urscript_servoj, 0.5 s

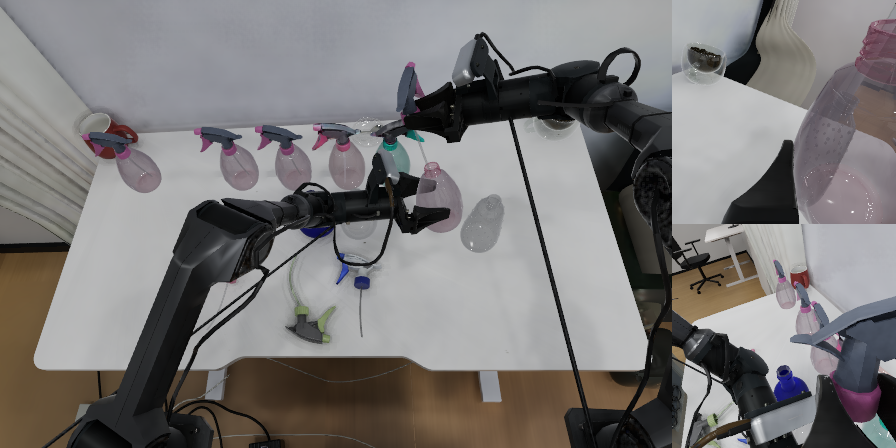R joints 3 127 -92 80 65 -102, 476 -74 317, 21 91 -36, 93 -30 -21, 29. L joints -26 158 -99 65 -65 -52, 412 -119 157, 11 -99 -11, -93 -14 35, 75. Camera 2 -1 850, 47 9 -88, 0 -100 -10
servoj([0.0489, 2.2169, -1.6024, 1.3953, 1.1350, -1.7843]) # right
rq_move(181) # right
servoj([-0.4503, 2.7495, -1.7277, 1.1366, -1.1260, -0.9026]) # left
rq_move(62) # left

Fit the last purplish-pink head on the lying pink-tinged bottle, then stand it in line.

servoj([0.0385, 2.2077, -1.5812, 1.3995, 1.1292, -1.7884]) # right
rq_move(255) # right
rq_move(164) # left
